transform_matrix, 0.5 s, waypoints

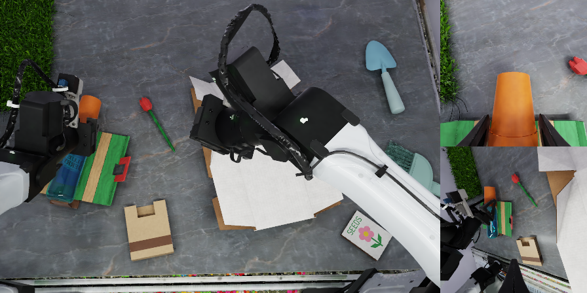R 266 -6 222, 26 53 -81, -15 -81 -57, 0. L 360 228 48, 66 -13 -74, -18 -98 1, 56. Camera 0 -2 850, 36 -6 -93, -2 -100 5
right matrix: 0.954 -0.150 0.258 0.266 -0.269 -0.805 0.528 -0.006 0.129 -0.574 -0.809 0.222; gripper: 0.000
left matrix: 0.726 -0.184 0.662 0.360 -0.127 -0.983 -0.134 0.228 0.676 0.013 -0.737 0.048; gripper: 0.056

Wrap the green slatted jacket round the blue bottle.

right matrix: 0.949 -0.150 0.277 0.196 -0.282 -0.794 0.539 0.008 0.139 -0.589 -0.796 0.186
left matrix: 0.721 -0.174 0.670 0.351 -0.122 -0.985 -0.123 0.230 0.682 0.007 -0.732 0.085; gripper: 0.069
